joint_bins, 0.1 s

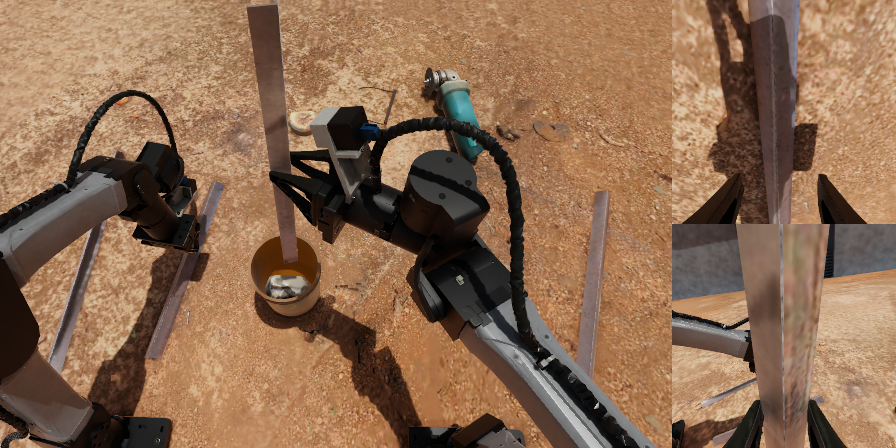R joints 30 75 65 9 -33 7, 313 -17 397, 44 90 -2, 89 -44 -14, 33. L joints -11 111 81 -61 1 -1, 348 243 62, -2 -1 -100, -16 -99 1, 54. Camera 66 -82 759, 44 1 -90, 3 -100 0

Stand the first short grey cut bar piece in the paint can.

128 129 129 127 128 127 34 128 128 128 128 128 128 148
